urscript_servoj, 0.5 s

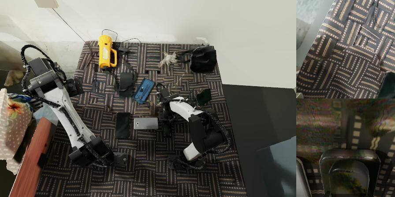R joints 25 91 50 -50 0 22, 224 -105 35, -1 -1 -100, 5 -100 1, 32. L joints 38 77 98 -84 7 11, 229 364 313, 43 19 -88, 42 -91 2, 94. Camera -132 13 932, 49 0 -87, 4 -100 2
servoj([0.4342, 1.5859, 0.8784, -0.8704, 0.0064, 0.3909]) # right
rq_move(167) # right
servoj([0.6713, 1.3374, 1.7035, -1.4643, 0.1259, 0.2002]) # left
rq_move(0) # left

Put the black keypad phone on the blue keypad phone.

servoj([0.4350, 1.5804, 0.8769, -0.8738, 0.0064, 0.3889]) # right
rq_move(127) # right
